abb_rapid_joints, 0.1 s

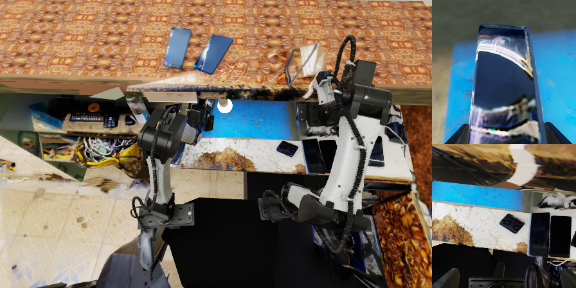R joints -21 64 92 -91 -10 -18, 199 -272 314, 48 1 -88, 1 -100 0, 94. L joints -23 115 46 33 -7 -4, 441 69 11, 78 -20 -59, -25 -97 -1, 70. Camera -169 43 875, 47 -2 -88, -7 -100 -1
T_ROB_R: MoveAbsJ [-20.5,64.1,91.8,-90.9,-10.1,-18.3], vmax, fine, tool0;
T_ROB_R: g_MoveTo 94.0;
T_ROB_L: MoveAbsJ [-22.6,115.0,45.9,32.5,-6.7,-4.3], vmax, fine, tool0;
T_ROB_L: g_MoveTo 69.6;

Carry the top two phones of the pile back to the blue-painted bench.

T_ROB_L: MoveAbsJ [-22.1,115.6,46.6,32.6,-6.6,-4.5], vmax, fine, tool0;
T_ROB_L: g_MoveTo 28.7;
